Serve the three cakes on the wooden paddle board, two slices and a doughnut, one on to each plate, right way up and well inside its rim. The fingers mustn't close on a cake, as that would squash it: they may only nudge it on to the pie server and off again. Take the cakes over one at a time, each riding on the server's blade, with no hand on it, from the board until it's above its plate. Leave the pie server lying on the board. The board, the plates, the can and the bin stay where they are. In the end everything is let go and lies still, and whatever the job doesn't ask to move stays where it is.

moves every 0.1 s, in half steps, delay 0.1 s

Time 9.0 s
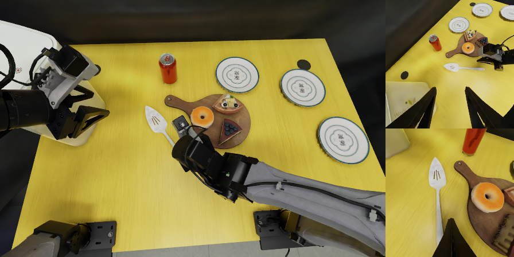C569 R500636291465573559584496555000 L455590297548574547564507424056

R545448480496486500500 L553512517518516505500
R551454475496484498500 L559514519520518505500
R563448473494482498500 L575530518518524507500
R549452477496486500500 L561528517514520507500
R551458477496484498500 L559526521516520507494
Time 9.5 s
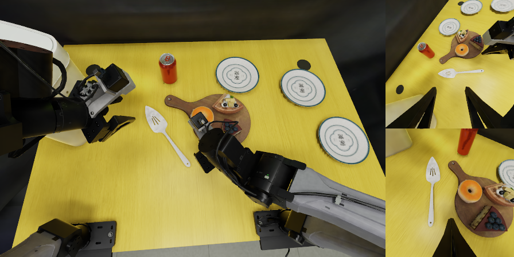C569 R511627289463574556580495560000 L467596297552573544552514416056

R557466473494480496500 L565526521518522507494
R569460474494478496500 L577534518518526509500
R551464475496482500500 L563528517516522507500
R553474473494478498500 L561526517516522507500
R559482473492474496500 L567526519518524507500
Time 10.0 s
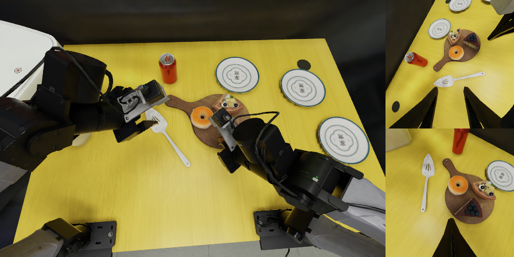C569 R524621287462577552576494565000 L479604299554574540539520410051

R575480478492474496500 L581534516518528509500
R551480475496474500500 L565528515516524507500
R547482472494470500500 L563524515516522505494
R551482471494468500500 L569522517518524505494
R567478477494468500500 L583530516518530507500
